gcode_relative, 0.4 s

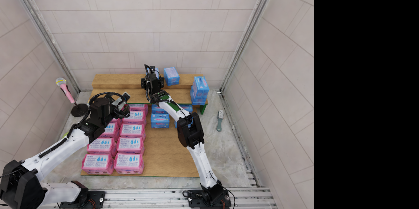R 637 -28 225, 96 7 -26, -7 100 2, 92. L 410 135 275, 93 -22 -30, 37 67 64, 92. Camera -105 -59 860, 64 0 -77, -1 -100 -1

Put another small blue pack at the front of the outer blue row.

T1 G91 G1 X-0.8 Y0.4 Z0.0 A0.4 B0.2 C-0.1 S92.8
T2 G91 G1 X0.0 Y0.0 Z0.0 A0.0 B0.0 C0.0 S92.8
